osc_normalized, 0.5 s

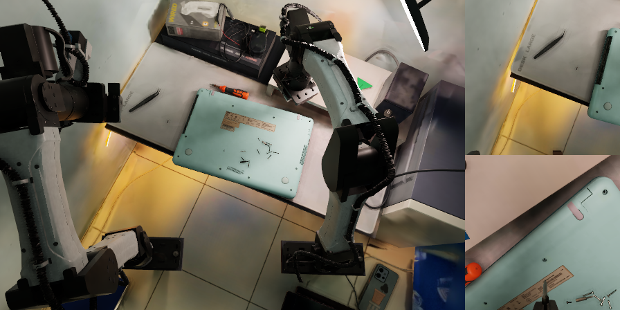R 391 -135 126, 3 1 -100, -84 -53 -3, 3. L 269 275 313, 46 0 -89, 0 -100 0, 94. Camera -15 10 892, 31 0 -95, 3 -100 1

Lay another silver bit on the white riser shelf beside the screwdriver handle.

[0.237, -0.392, 0.013, 0.000, -0.008, -0.017, 1.00, 0.000, 0.000, 0.000, 0.000, 0.000, 0.000, -1.00]
